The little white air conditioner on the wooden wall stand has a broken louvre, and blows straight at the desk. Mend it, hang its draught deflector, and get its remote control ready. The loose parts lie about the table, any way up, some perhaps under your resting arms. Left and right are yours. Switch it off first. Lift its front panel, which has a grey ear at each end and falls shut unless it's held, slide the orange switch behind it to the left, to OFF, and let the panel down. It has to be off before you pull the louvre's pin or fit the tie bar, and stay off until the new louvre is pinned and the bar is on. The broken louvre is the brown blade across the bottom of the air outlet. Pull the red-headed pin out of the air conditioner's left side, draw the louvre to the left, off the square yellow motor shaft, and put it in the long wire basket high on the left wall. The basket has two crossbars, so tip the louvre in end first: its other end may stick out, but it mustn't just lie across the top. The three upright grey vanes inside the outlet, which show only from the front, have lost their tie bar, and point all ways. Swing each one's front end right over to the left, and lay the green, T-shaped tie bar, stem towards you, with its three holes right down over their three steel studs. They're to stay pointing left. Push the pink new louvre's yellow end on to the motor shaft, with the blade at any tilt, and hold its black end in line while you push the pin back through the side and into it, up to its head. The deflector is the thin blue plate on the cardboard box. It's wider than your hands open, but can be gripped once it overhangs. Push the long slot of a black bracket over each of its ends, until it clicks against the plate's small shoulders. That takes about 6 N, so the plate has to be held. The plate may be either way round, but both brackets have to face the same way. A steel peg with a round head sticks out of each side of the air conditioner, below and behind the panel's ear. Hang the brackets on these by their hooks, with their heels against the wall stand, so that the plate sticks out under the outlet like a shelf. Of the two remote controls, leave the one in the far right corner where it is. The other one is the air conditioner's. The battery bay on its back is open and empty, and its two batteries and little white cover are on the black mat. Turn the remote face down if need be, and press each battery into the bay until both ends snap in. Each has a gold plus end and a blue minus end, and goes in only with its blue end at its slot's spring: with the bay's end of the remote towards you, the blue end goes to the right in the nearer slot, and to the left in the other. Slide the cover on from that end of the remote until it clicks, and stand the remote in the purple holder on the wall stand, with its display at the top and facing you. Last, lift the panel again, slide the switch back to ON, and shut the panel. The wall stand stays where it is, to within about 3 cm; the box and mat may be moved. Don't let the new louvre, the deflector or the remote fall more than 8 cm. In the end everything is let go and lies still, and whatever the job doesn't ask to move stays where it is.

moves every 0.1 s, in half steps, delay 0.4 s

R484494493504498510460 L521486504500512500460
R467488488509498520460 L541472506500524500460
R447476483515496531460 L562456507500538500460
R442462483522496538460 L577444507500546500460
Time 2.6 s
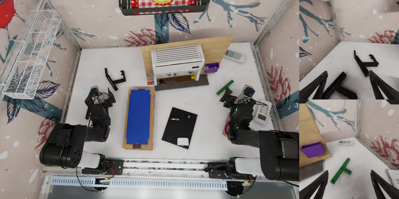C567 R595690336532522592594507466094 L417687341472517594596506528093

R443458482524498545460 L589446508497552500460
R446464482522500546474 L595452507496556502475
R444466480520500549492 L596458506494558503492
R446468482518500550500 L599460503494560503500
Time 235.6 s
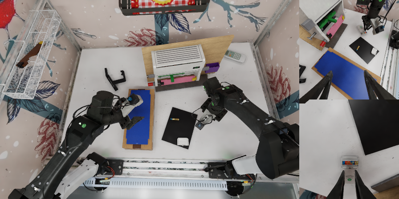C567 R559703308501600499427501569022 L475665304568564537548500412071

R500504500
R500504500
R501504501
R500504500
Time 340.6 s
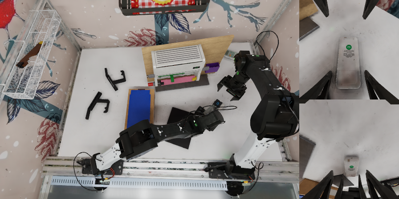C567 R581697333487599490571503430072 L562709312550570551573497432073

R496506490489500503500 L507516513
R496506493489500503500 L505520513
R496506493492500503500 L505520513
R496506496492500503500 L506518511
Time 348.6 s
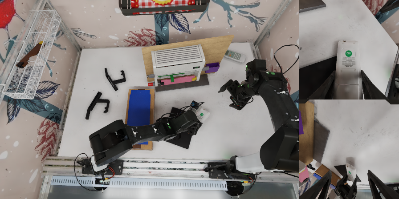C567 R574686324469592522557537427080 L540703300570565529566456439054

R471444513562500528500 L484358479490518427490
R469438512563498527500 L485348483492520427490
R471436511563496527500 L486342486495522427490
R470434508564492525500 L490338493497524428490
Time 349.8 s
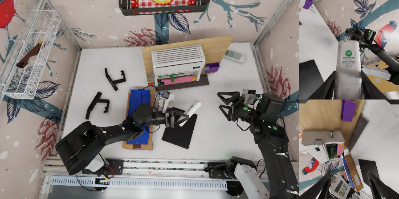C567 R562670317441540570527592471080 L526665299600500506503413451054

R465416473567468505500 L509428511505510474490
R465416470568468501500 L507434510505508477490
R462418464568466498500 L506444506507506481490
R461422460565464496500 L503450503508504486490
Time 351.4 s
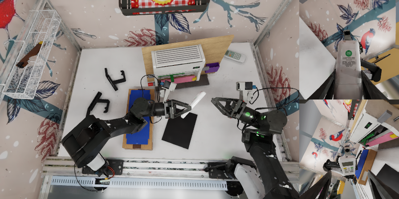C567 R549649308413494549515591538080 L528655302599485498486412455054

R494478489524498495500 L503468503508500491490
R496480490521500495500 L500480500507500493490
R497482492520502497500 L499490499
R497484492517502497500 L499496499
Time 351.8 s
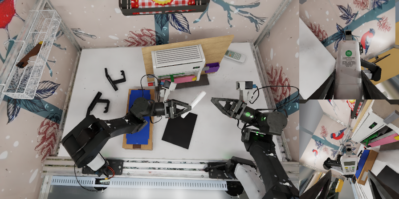C567 R548648308412492547514590542080 L528653303599484498485413454054

R497484492517502497500
R497486492517502497500
R497486492517502497500
R497484492517502497500
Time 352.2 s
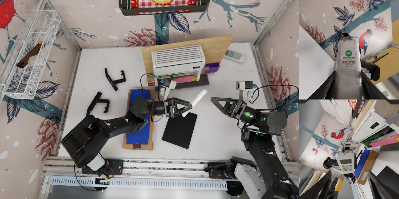C567 R548647307412492546515589543080 L528650303598482498483414451054

R497486492517502497500
R497484492517502497500 L501504501
R497486492517502497500 L501504501
R497486492517502497500 L501504501
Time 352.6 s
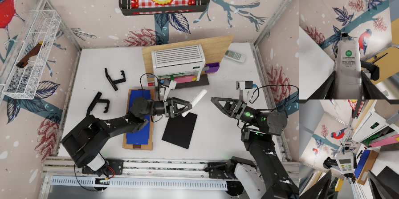C567 R548647307412492546515589543080 L528650303598481497482415451054

R497486492517502497500 L501504501
R497486492517502497500
R497486492517502497500
R498486493514502497500
R498490496511502497500
R500496497507502498500
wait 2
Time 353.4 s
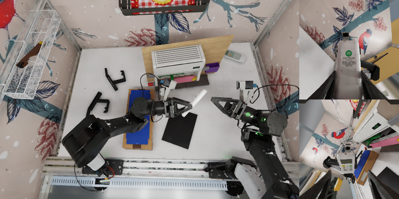C567 R548646307411491546515587547080 L528650303598481497482415451054

hold
hold
R485496510
R469492518504502501500
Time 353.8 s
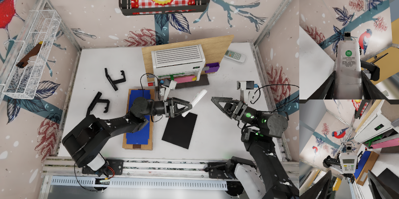C567 R548645306411491545516586549080 L528651303598481498482415451054

R471490519
R479488527500508500500
R487486531500510500500
R488488527500508500500
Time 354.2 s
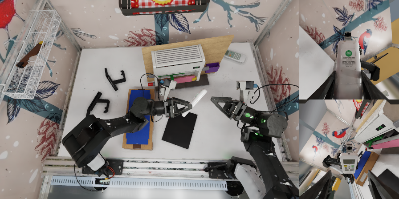C567 R545645306410490543515585550080 L528651303598481498482415451054

R488490524500506500500
R489490523500506500500
R491486521
R491484519
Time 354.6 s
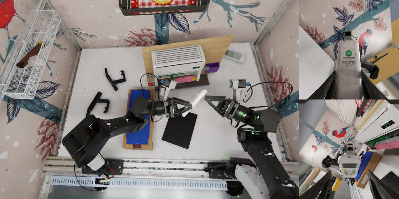C567 R541645308411490544515585550080 L528651303598481498482415451054

R489484520
R489486517
R495486514
R499484510
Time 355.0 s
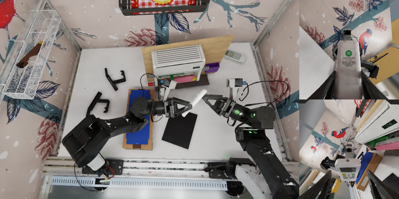C567 R539646310411490545516585549080 L528651303598481498482415451054

R500484508
R500482506
R500482506
R500482506
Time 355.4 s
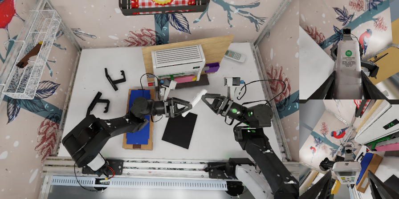C567 R537646311412490546516586549080 L528651303598481498482415451054

R500480506
R500480506
R499482504
R499482504
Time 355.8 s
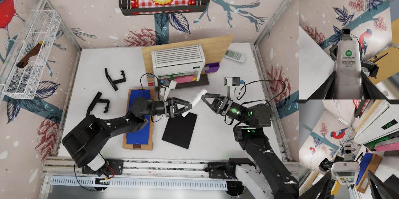C567 R537646311412491546516586548080 L529650303598481497482415451054

R499482504
R502482504
R502482504
R502482504
R502482504
R500476506507500498500
R502474507507500498500
R502482504
R503492503
R500502500
R499504499
R499506499497498500500
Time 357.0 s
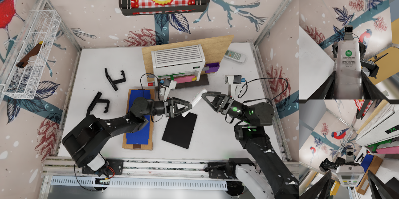C567 R537642312412489546517584551080 L529650303598481497482415451054

R499510499
R500508497
R500508497
R501510499
R501508499
R499508499
R499508499
R499508499
R501508499
R501508499
R501510499
R499508499
R499508499
R499508499
R500508497
R500508497
R501508499
R501508499
R499508499
R499508499
R499508499
R501508499
R501508499497498500460
R500510497497498500460
R499508499497498500460
R497508494497496500460
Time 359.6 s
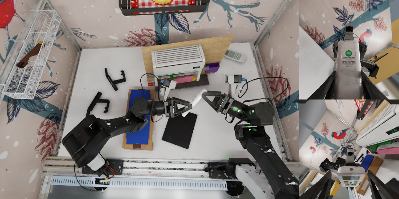C567 R537642312412489546517584551080 L529650303598481497482415451054

R498508496497498500460
R498508496497498500460
R498508496
R500508497
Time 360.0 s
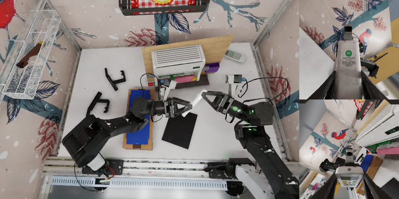C567 R537643312412490547517584551054 L528650303598481497482415450054

R500508497
R500506497
R498508496
R498508496
R498508496
R500508497
R500506497
R498506496
R498506496
R498506496
R500506497
R498506496 L500502500499500501516
R498506496 L500502500499500501516
R498506496 L500502500499500501515
R498506496 L497496497
R498506496 L497492494
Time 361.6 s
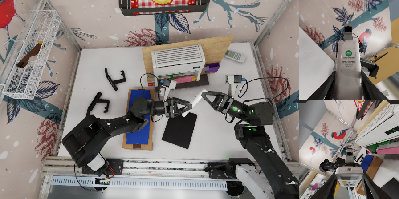C567 R537643312412490547517585551054 L528650303598481497482415450055

R500506497 L497492494
R500506497 L497490494
R500506497 L497490494
R500506497 L497492494
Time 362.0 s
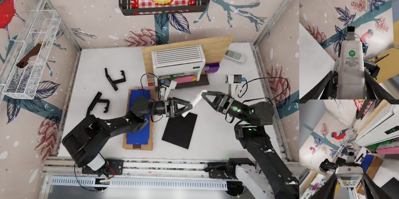C567 R537643312412490546517585550054 L529652303598483498484414452069

R500506497 L497490494
R500506497 L497492494
R498506496 L497490494
R498506496 L497490494
R498504496 L497492494
R500506497 L497492494
R500506497 L497490494
R500506497 L497490494
R500506497 L497490494
R500506497 L497490494
R500504497 L497492494
L497492494
L497492494
L497492494
L497492494
L497492494
L497492494
L498494496
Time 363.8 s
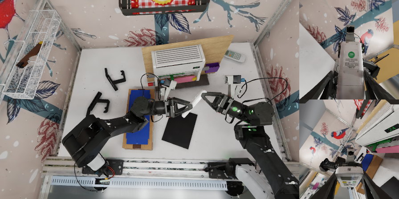C567 R537644312412490546517585550054 L529652303598483498484414452069

L498496496
L498498496
L498498496
L470506497501502501510
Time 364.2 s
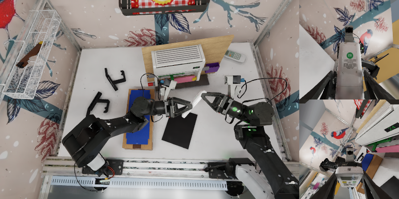C567 R537644312412491546516585549054 L529651303598482498483414451069

L443516496499502501510
L422520495500498506506
L418510491504496507500
L426494485513488512500
L435496488517480519500
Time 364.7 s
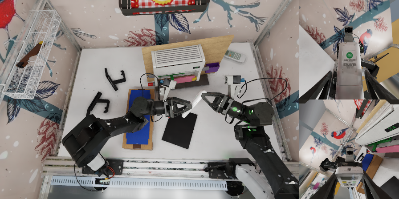C567 R537644312412490546516585550054 L526653304598483499484414452079

R525502485504508496490 L443514493518474528500
R552504469507518490490 L449538504515470536500
R549504469505516489490 L466554512507474534500
R550512468504522484490 L467570518505474541500
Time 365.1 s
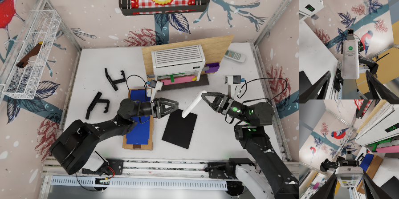C567 R537644312412490546516585550054 L513651303599485504490416446079

R553526470498526482490 L464576518507474545500
R562534479495538479490 L454570520514472549500
R559530484495542476490 L451560517518474550500
R551524502492540476490 L451564517517478555500
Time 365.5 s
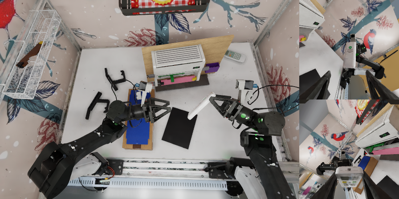C567 R544640306416489553525579556054 L507649303599494515505422437079

R553516523491544475490 L452564518516480559500
R553498540494546469490 L452558515516484559500
R552488550496544463490 L451552511516488559500
R553486567496542458490 L446552507514492560500
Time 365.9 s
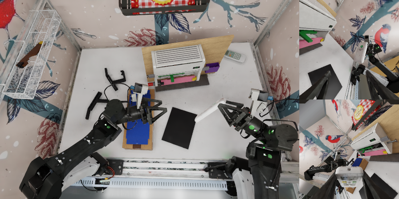C567 R553642301427495569545572553054 L500655305595511528527432432079

R554490579493540455490 L445550506513496562500
R549490588496536452490 L446546501511500561500
R548484589502534452490 L449544498509504558500
R539478575505528457490 L456542494506504549500
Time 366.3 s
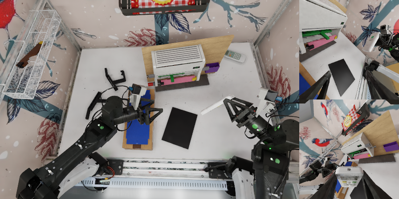C567 R560639307443505582564564541054 L494660307588531536548448429079

R533476576509524459490 L457538493504506545500
R529470580510522460490 L459538491503508544500
R525468584510518460490 L459532494501508542500
R522462590516518460490 L460528493500510541500
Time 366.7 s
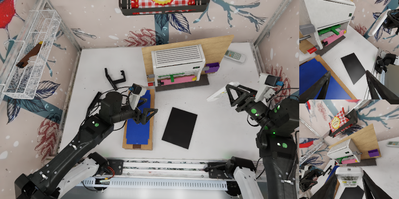C567 R566640321458519589581551528054 L487663309577549540559467426079

R521460594519516460490 L459528491498510542500
R517454596523514461490 L460528490498510542500
R516448573523512470490 L467524488497508533500
R510450573523512473490 L464524488495510534500
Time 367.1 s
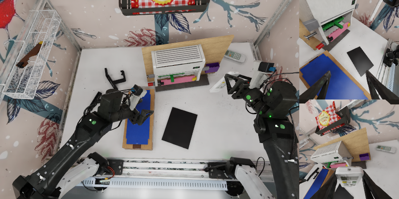C567 R568644334469529590591538519054 L482665309569560540561481423079

R506452578525510471490 L462524488494512536500
R502456596525510468490 L460522490494514538500
R505458573522508477490 L469520487494512530500
R506462572522508477490 L463524484492514534500
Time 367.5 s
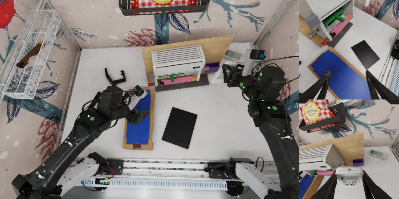C567 R570645345478532592596524515054 L479667309561569539560491421079

R503462575525508477490 L457524484491516538500
R499458574525506480490 L461520485491516536500
R499480562521506484490 L457522484490520540500
R500492550518506487490 L450526480488524544500
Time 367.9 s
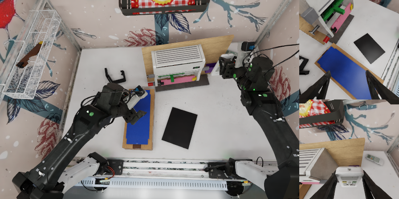C567 R570648356483532593598512513054 L475668309553577536556500417079

R500490544520504491490 L444526480486528550500
R497494538517502494490 L440528479484532551500
R498494531514500497490 L440528476480534550500
R496494524514500497490 L439528475477536550500
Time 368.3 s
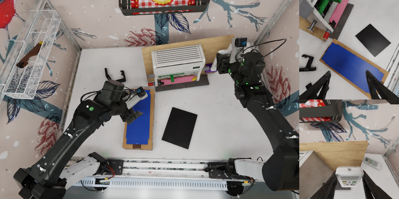C567 R569652365488531594599504511054 L471669310543584532548509413079

R496492518511500497490 L438528472474538550500
R496488513510500498490 L440528470473540549500
R496486510508500497490 L438530469470540546500
R497486509508500497490 L440528468467540543500
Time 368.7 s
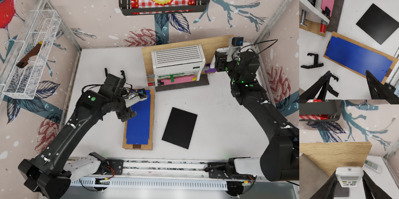C567 R569654369489528595599502511054 L465670312528593524533515407079

R497486509507500498490 L443538465466536539500
R497488509507500498490 L447544460467532535500
R497488509507500498490 L458554463472524526500
R497488509507500498490 L468554467476516519500
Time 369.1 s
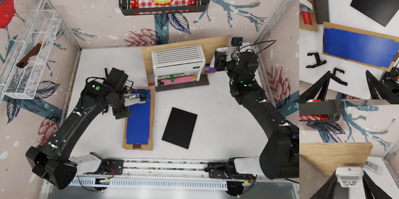C567 R569655370489527596599502511054 L459674312513598514513512402079

R497488509506500497490 L474550467481510515500
R497490509506500497490 L479546472483504512500
R497490509506500497490 L482542472483502509500
R497488509506500497490 L484538471485500507500
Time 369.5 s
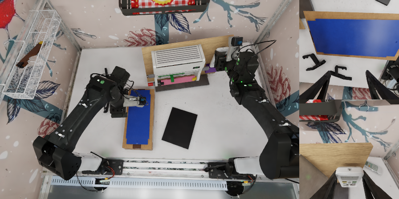C567 R569654370489527596599502511054 L455679312503600506499506400079

R497490509506500497490 L484536471485500507500
R497490509506500497490 L484536471483500509500
R497490509506500497490 L484532471483500509500
R497488509506500497490 L488522472485500507500
